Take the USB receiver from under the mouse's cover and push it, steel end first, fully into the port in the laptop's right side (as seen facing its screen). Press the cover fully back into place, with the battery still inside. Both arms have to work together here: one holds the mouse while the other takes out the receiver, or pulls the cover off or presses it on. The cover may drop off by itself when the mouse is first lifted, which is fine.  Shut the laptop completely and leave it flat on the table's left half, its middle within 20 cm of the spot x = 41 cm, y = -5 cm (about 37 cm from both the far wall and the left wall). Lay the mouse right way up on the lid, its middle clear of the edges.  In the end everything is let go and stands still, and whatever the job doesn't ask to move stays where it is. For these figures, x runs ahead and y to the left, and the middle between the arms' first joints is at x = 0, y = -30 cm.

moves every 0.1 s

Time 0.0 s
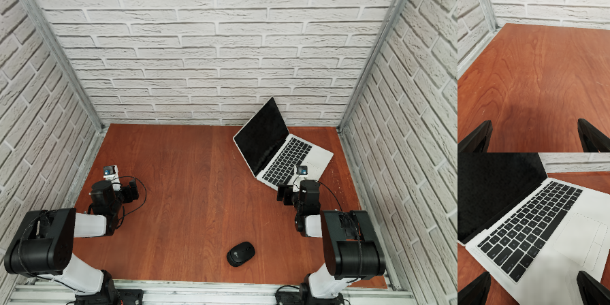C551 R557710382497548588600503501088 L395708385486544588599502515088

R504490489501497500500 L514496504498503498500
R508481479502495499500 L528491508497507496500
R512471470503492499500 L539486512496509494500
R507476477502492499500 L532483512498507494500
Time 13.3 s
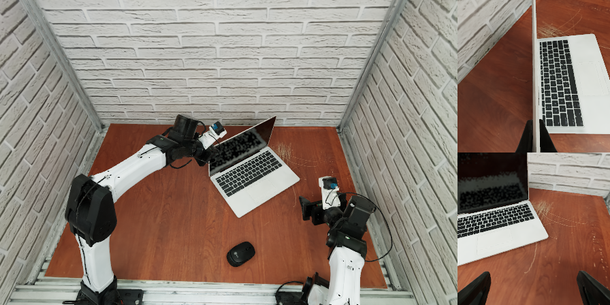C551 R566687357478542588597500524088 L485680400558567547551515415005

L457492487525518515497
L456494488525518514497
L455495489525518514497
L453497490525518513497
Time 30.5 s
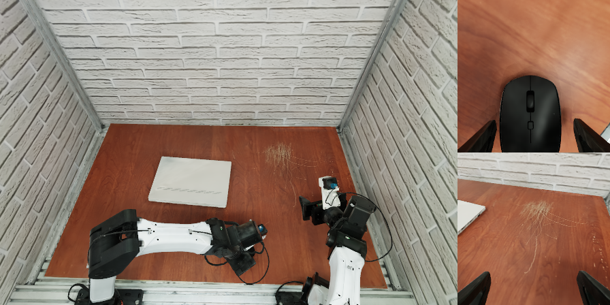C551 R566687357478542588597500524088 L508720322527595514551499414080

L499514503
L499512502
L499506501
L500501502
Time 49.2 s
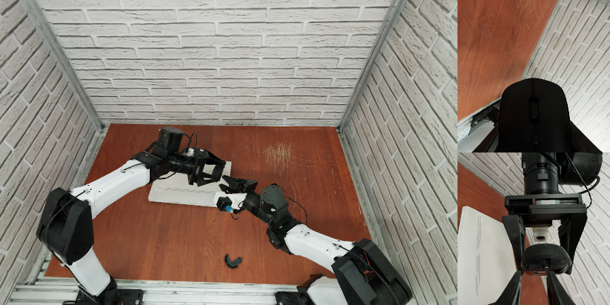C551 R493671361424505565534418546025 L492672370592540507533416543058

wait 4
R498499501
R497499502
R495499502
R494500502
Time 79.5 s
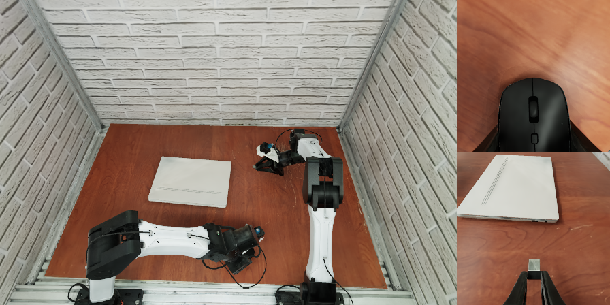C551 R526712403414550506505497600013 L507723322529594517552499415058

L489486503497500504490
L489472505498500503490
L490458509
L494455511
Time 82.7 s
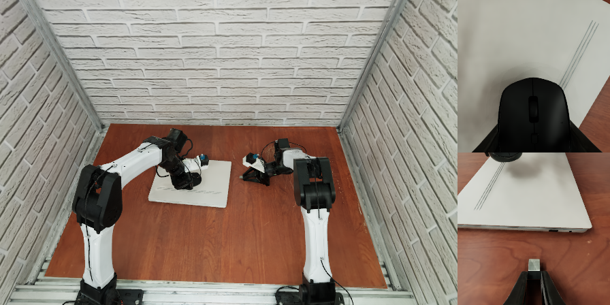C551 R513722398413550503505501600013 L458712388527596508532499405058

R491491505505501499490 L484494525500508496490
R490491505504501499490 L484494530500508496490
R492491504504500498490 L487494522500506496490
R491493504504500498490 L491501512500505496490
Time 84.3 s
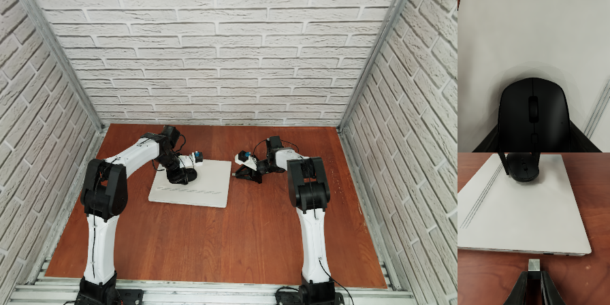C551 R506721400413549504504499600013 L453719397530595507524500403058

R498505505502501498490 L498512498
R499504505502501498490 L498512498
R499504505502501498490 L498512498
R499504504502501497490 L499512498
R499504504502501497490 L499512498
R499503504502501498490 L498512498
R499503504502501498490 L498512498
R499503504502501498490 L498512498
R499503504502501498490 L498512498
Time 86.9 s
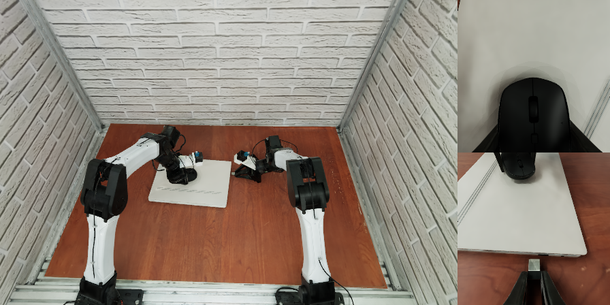C551 R505722402414550506505497600013 L453719397530595507524500403058

R494502502 L498512498
R493502503 L498512498
R495502504 L498512498
R497503504 L499512498
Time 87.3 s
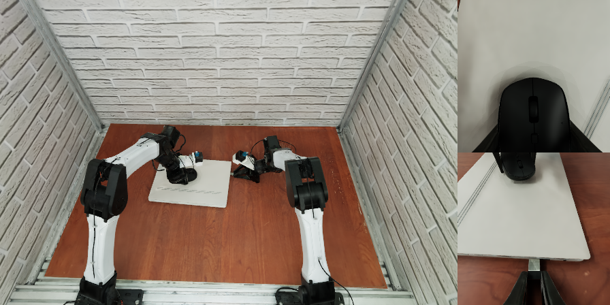C551 R504723402414550506506498600013 L453719397530595507524500403058

R497503504501499499490 L499512498
R497504505 L498512498
R497505505 L498512498
R497506505503499499490 L498512498
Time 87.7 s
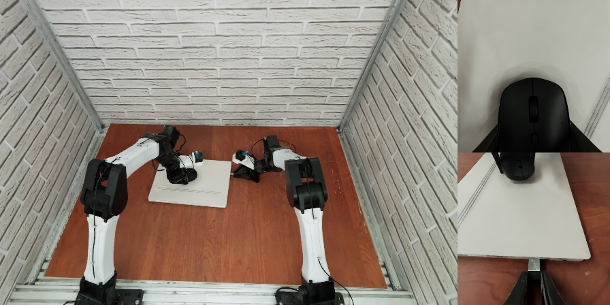C551 R504723402414550505506500600013 L453719397530595507524500403058

R497506506503500499490 L498512498
R498506507504500499490 L498512498
R498506508504500498490 L498512498
R498506509504500498490 L498512498
R498505511504500498490 L498512498
R498504512504501497490 L498512498
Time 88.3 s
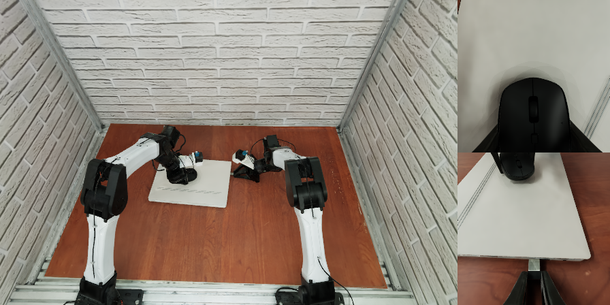C551 R504723402414551504506502600013 L453719397530595507524500403058

R498503513505501497490 L498512498
R498502514506501497490 L498512498
R499502515506501497490 L498512498
R499501514505501497490 L498512498
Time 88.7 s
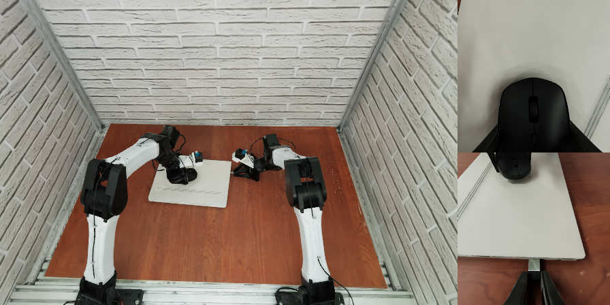C551 R504723403415552505506501600013 L453719397530595507524500403058

R498501511504501497490 L499512498
R499501509504501498490 L498512498
R499501507503501498490 L498512498
R499501505 L498512497
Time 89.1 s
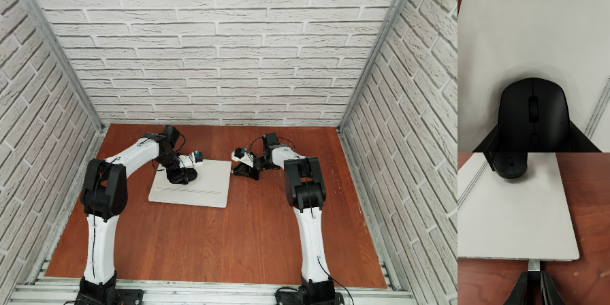C551 R504723405415553506507500600013 L453719397530595507524500403058

R499501505 L498512497
R499501505503500499490 L498512497
R499501505503500499490 L498512497
R499501505503500499490 L498512497
R499501505503500499490 L498512497
R499501505503500499490 L498512497
R499501505503500499490 L498512497
R499501505503500499490 L498512497
R497500503503500499490 L498512497
R495498501503500499490 L498512497
R493496498 L498512497
R491494496 L498512497
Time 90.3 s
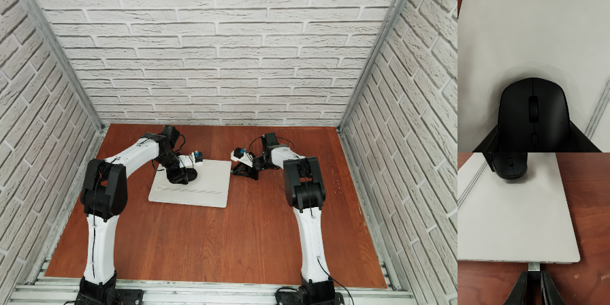C551 R503723405415553506507499600013 L453719398531595507524500403058

R490492494502500501490 L498512497
R490490492 L498512497
R488489491 L498512497
R486488490 L498512497
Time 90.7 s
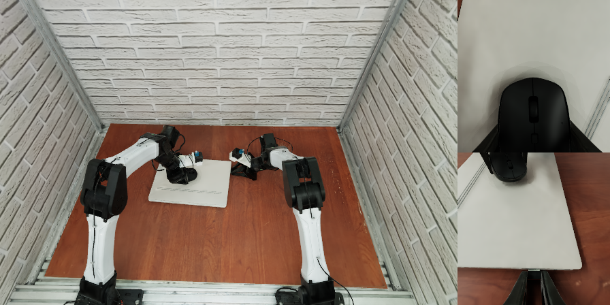C551 R501722405415552508508498600013 L453719398531595507524500403058

R487488490501499501490 L498512497
R485487490 L498512497
R485487490 L497512497
R486487490501498502490 L497512497
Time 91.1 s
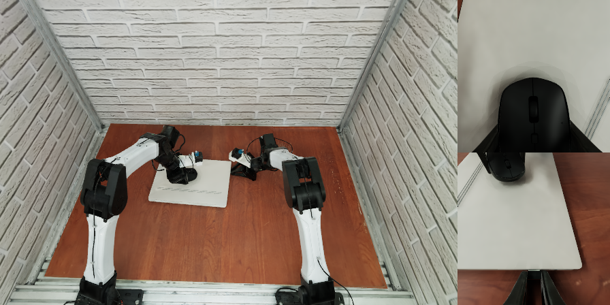C551 R501723405416553510510498599013 L453719398531595507524500403058

R486487490501497502490 L497512497
R486487490501497502490 L498512497
R486487490501497502490 L498512497
R486487490501497502490 L498512497
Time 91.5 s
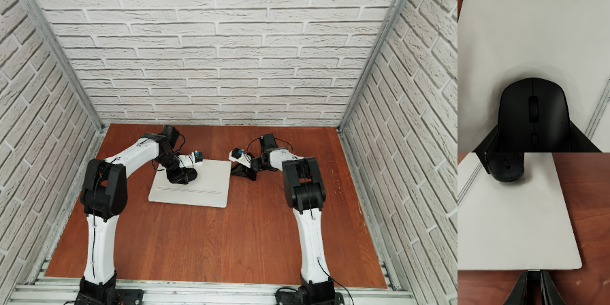C551 R501723405416553510511498599013 L453719398531595507524500403058

R486487490501496502490 L498512497
R486487490502496502490 L497512497
R484485489502496502490 L497512497
R482483489502496502490 L497512497
R480483488502496503490 L498512497
R479482488502496503490 L498512497
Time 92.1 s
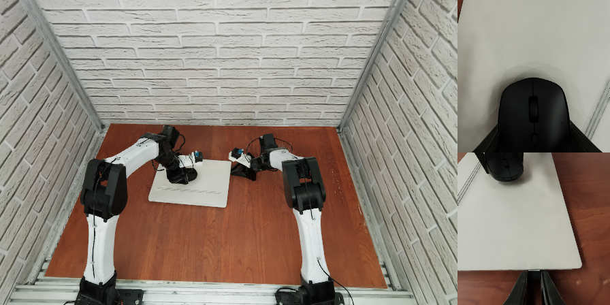C551 R501723405416554510511499599013 L453719398531595507524500403058

R479482488502496503490 L498512497
R479482488502495504490 L497512497
R479482488502495504490 L497512497
R479482488503495504490 L497512497
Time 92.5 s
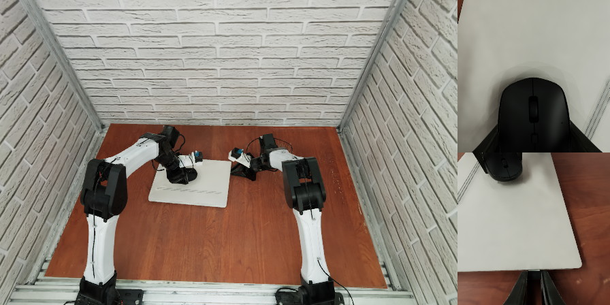C551 R501723405417554511512499599013 L453719398531595507524500403058

R479482488503495504490 L498512497
R479482488503494504490 L498512497
R479482488503494504490 L497512497
R479482488503494504490 L497512497
R486488492503494503490 L497508497
R493495495502494502490 L498503497
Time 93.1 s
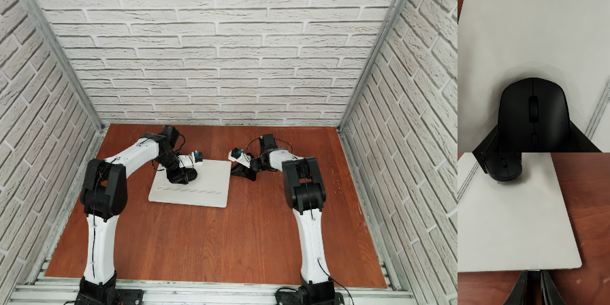C551 R501722405417554511512499599013 L453719398531595507524500403058

R496497497502494501490 L497503497
R498500499501495501490 L497503497
R497499499502496501514 L498503498498501500531
R497499499502496502514 L498503498498501500531
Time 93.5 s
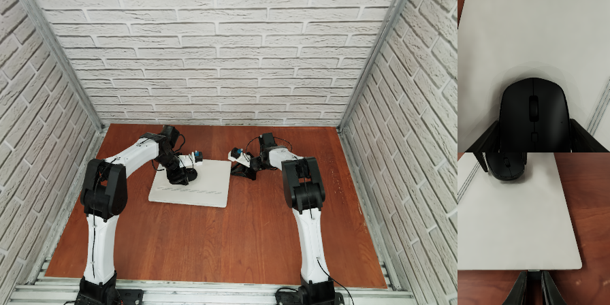C551 R501722405417555509510498600020 L453719398531595507524500403077

R497499499502497502512 L498503498498501500521
R499499496 L497503497
R499500495 L497503497
R499499495 L497503497
R499500495 L498503497
R499500495 L498503497
R505497494 L496496496
R511495494 L493489496
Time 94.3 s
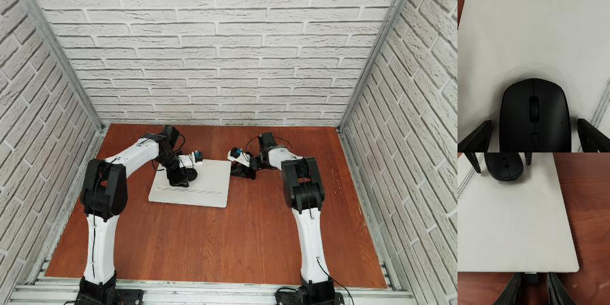C551 R501722406417555510509496600026 L453719398531595507523500403088

R519491492 L490481495
R526486490 L489473496
R538473484497499501510 L485456497
R548459479497499501510 L483441498
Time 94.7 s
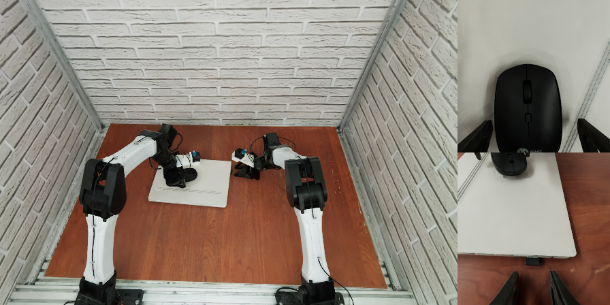C551 R507722405417555509507496600033 L450716396530595503523496403088

R553445474498499501514 L480427498503500498500
R552435471499499502509 L478417495503500498500
R533447473499498503505 L485431494503500498500
R516464476498497504500 L492451491502500498500
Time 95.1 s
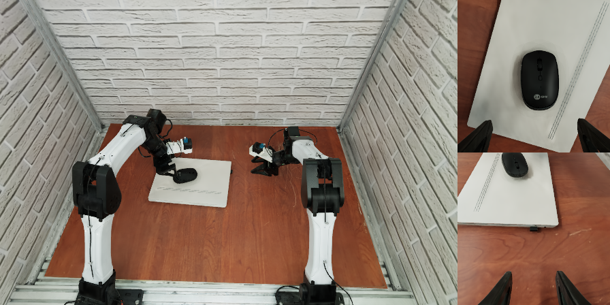C551 R522710402419557512509493599043 L445700398530595505524498403088

R504478480497497505500 L497472488
R498483483496497505500 L498480491
R498483486497498505500 L500480495502501498500
R498482488497499505500 L500479496503501497500
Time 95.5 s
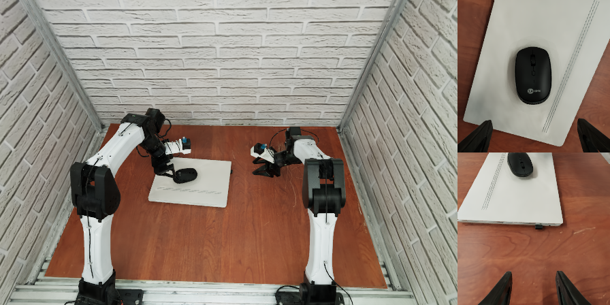C551 R523709400419557509508495600043 L444699396529596503523496403088

R498482489498499505500 L501479497503500497500
R498482489498499505500 L501479498504500497500
R498482489498499505500 L501479498504500497500
R498482489498499505500 L501479498503500497500
R498482489498499505500 L501479498503500497500
R498482489498499505500 L501479498504500497500
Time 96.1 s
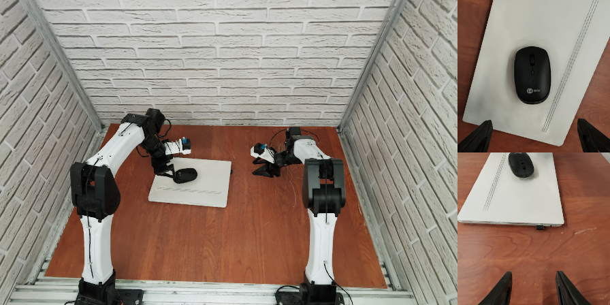C551 R523709399418557509508496600043 L444699396529596502523495403088

R499483491499499505500 L501479498504500497500
R500485493500500504500 L501479498504500497500
R501491495 L501479499504500497500
R501496496 L501479499504500497500
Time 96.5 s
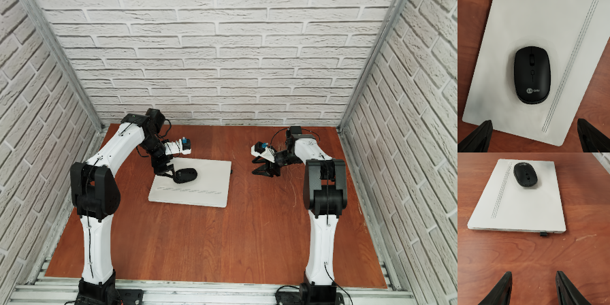C551 R522705398416554508507496600043 L444699396529596502523495403088

R501498498 L501479499504500497500
R502498499 L501478499504500497500
R502498499 L501479499504500497500
R502498499 L501480499504500497500
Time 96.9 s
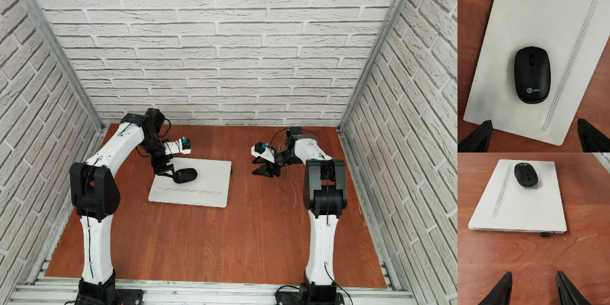C551 R522705398416554508507496600043 L444699396529596503523496403088

R502498499 L501481499503500497500
R502498500 L501482499503500497500
R502498500 L501482498503500497500
R502497500 L501482499503500497500
R502498500 L501482499503500497500
R502498500 L501482499503500497500
R502498500 L501482499503500497500
R502498500 L501482499503500497500
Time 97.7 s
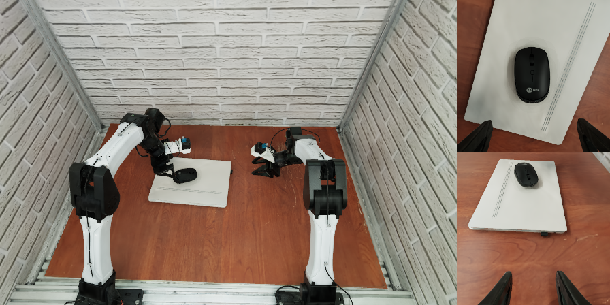C551 R522705397416554508507496600044 L444698395529596503523496403088

R502498500 L501484499503500498500
R502498500 L500488500
R501498500 L500494501
R501498500 L500498501
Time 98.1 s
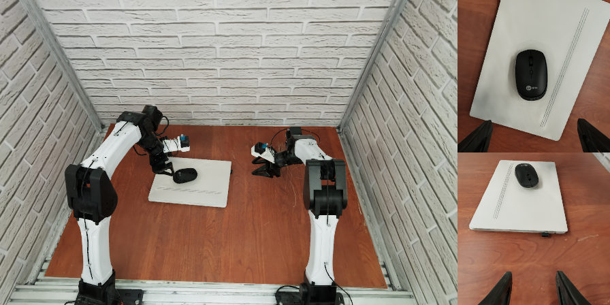C551 R522705397416554507507497600044 L444694395531595505523498403088

R501498500 L500499502
L500499502
L500499502
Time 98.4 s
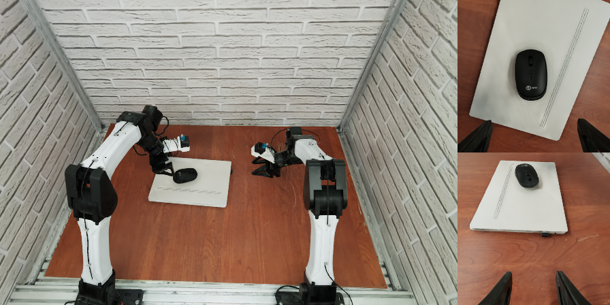C551 R522705397416554507507497600044 L444694395531595505523498403088

done
